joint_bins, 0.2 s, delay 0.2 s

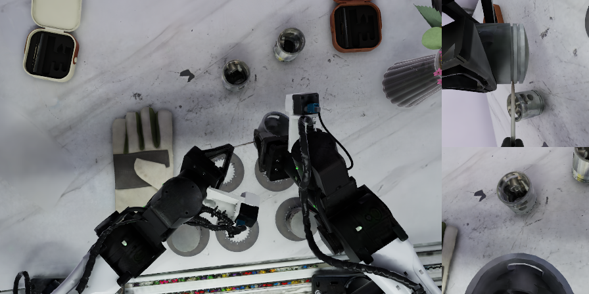R joints 32 80 60 -26 1 27, 333 -99 168, 58 34 -74, 17 -94 -30, 58. L joints -47 83 51 0 -2 76, 299 -12 177, 60 -60 -52, -52 20 -83, 2. Camera 274 12 865, 5 -2 -100, -1 -100 2

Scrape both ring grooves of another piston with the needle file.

128 128 127 128 128 129 47 128 128 128 128 128 128 0
